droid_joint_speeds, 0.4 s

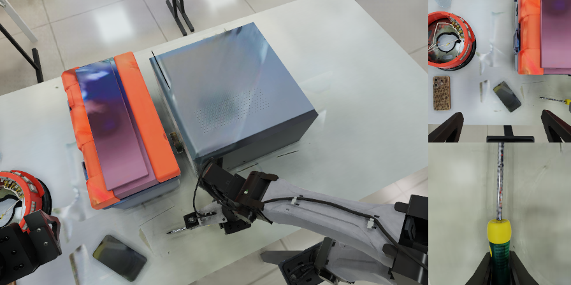R joints 36 87 47 -40 -10 -48, 204 -39 37, 4 26 -97, 99 -11 1, 21. L joints 13 76 99 -85 7 10, 270 276 311, 46 0 -89, 3 -100 1, 92. Camera 135 15 713, 37 -16 -91, -40 -92 0

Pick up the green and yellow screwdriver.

[0.03, 0.10, -0.03, 0.10, 0.03, -0.04, 1.00, 0.00, 0.00, 0.00, 0.00, 0.00, 0.00, 0.00]
